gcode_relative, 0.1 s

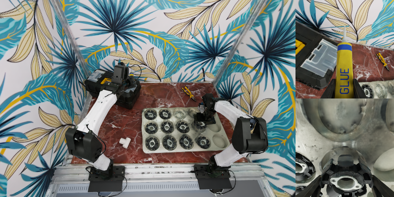R 282 -303 68, 2 0 -100, -1 -100 0, 83. L 447 172 311, 80 -21 -57, -2 -95 32, 28. Camera -123 87 862, 62 -2 -79, -2 -100 2

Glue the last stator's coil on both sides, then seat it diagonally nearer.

T1 G91 G1 X0.0 Y0.0 Z0.0 A0.0 B0.0 C0.0 S65.6
T2 G91 G1 X15.5 Y22.5 Z-18.3 A3.3 B0.3 C0.6 S25.2
